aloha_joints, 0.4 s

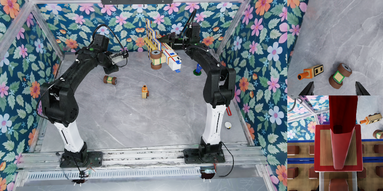R joints 6 122 107 -5 -70 83, 519 -88 292, 20 97 -14, -27 -8 -96, 32. L joints -17 106 97 -46 9 53, 456 145 197, 47 -30 -83, -86 -36 -36, 53. Camera -148 10 877, 51 -2 -86, -3 -100 1
[-0.292, 1.853, 1.689, -0.807, 0.157, 0.928, 0.55, 0.101, 2.127, 1.869, -0.092, -1.220, 1.455, 0.34]

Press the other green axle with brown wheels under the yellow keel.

[-0.264, 2.181, 2.095, -1.189, 0.040, 1.250, 0.55, 0.100, 2.133, 1.874, -0.103, -1.218, 1.453, 0.00]
